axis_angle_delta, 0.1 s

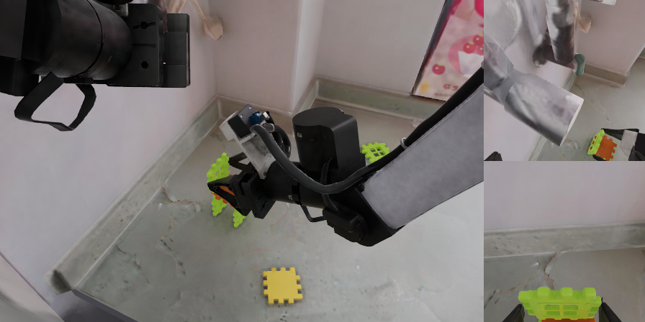R 310 89 94, 46 82 -34, 87 -49 -1, 54. L 274 170 314, 84 -1 -55, -2 -100 -1, 92. Camera -67 40 494, 71 4 -70, 4 -100 -2

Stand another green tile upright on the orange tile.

right position: 0.1 -0.1 -0.1; rotation: -0.19 0.05 -0.98 0.4; gripper: 5.1
left rotation: -0.12 -0.96 -0.24 0.1
